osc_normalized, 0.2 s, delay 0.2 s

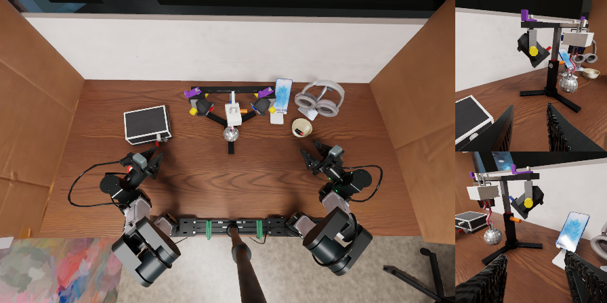R 284 -283 225, 78 63 0, 63 -78 2, 53. L 268 277 215, 81 -59 -1, -59 -81 0, 30. Camera 26 39 902, 33 -2 -94, 0 -100 2

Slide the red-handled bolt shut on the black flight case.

done
